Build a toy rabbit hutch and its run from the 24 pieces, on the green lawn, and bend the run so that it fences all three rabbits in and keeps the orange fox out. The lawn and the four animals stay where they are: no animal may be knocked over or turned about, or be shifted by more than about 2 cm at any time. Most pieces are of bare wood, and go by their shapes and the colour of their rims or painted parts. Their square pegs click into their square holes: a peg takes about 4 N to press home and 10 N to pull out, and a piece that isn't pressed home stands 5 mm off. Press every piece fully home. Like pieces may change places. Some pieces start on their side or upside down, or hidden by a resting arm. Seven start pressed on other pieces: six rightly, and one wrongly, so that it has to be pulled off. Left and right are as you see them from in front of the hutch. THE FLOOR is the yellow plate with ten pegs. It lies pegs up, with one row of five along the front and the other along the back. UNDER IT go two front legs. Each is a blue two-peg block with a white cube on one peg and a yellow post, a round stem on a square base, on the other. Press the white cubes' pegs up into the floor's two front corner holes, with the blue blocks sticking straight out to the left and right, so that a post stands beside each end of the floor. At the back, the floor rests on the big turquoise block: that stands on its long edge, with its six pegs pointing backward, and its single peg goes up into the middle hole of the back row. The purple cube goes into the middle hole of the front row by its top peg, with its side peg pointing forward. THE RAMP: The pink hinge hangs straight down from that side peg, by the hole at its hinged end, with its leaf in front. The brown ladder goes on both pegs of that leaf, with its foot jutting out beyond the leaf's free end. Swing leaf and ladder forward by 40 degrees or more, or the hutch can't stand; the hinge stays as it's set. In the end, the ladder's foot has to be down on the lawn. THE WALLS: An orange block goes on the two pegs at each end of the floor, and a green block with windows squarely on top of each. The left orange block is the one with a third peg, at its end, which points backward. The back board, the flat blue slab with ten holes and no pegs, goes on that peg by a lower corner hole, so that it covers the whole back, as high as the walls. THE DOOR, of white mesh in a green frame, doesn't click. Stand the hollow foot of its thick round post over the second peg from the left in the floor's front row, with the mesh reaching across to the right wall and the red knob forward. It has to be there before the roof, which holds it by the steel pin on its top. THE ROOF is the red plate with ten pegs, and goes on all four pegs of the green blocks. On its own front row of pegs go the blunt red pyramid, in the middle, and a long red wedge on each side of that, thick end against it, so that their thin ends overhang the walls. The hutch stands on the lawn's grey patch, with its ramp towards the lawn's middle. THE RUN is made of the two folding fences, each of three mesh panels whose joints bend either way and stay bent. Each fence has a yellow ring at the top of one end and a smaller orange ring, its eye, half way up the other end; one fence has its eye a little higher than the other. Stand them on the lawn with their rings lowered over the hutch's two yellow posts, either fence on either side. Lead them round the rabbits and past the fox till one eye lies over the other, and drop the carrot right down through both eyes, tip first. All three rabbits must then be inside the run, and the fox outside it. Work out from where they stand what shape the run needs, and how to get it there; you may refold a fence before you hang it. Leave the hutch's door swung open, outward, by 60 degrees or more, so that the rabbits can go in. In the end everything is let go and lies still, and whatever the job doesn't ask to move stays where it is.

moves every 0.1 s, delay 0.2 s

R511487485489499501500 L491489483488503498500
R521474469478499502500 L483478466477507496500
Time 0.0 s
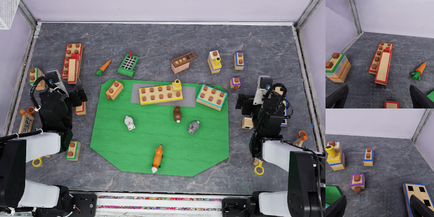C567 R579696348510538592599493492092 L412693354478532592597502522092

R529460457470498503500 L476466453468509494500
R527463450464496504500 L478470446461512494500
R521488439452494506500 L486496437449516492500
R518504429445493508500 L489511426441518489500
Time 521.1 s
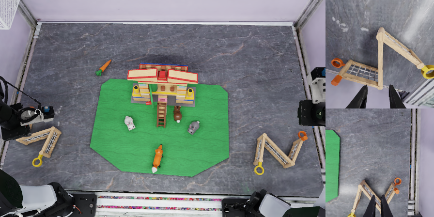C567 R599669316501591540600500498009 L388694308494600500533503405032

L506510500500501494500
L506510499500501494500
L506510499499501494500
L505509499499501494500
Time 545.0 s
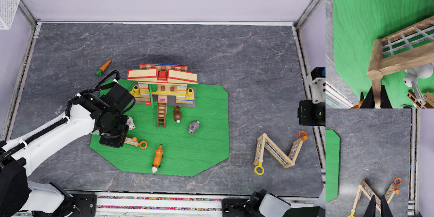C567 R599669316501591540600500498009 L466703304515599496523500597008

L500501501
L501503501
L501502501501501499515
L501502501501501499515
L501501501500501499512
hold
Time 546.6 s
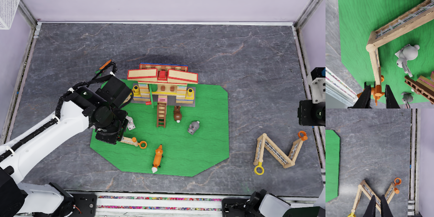C567 R599669316501591540600500498009 L466692305516599498542495590021

L501488497510580503505
L502490498510581503505
L501493498509580504505
L501495498508580505500
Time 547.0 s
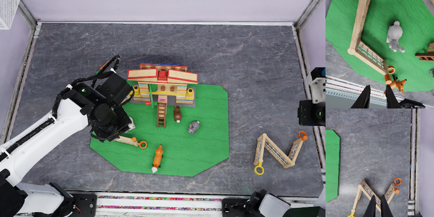C567 R599669316501591540600500498009 L467688304514599498591488538026

L502497499507580505500
L502498499507580505500
L502499500506579505500
L503500500506579504500
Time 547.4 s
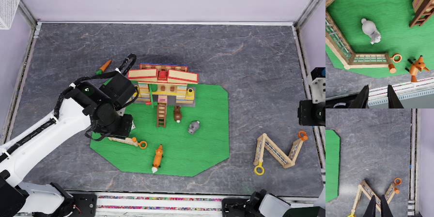C567 R599669316501591540600500498009 L467686303510600498593490463028

L504501501505576504505
L504502501505574504505
L504503502504568504500
L504504502503562504500
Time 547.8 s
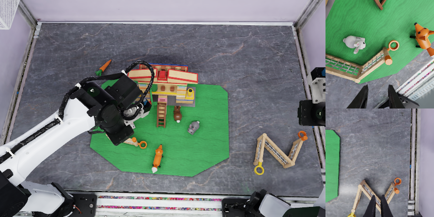C567 R599669316501591540600500498009 L467686303504600499544497410033

L505507503502549503500
L505510503502539503500
L505516503501527501500
L504524502500518501500
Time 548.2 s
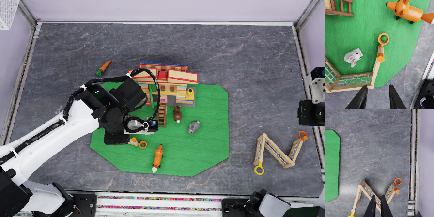C567 R599669316501591540600500498009 L467687303501600501498501400033

L504521502499511501500
L505514503500506500500
L506507504500504499500
L505505502
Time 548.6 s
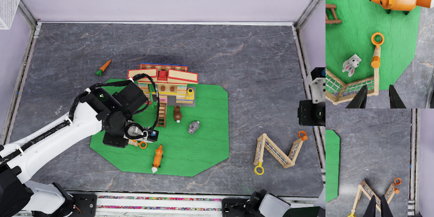C567 R599669316501591540600500498009 L467692303500600501480501402033

L504505500
L503505500
L503504499
L502503499
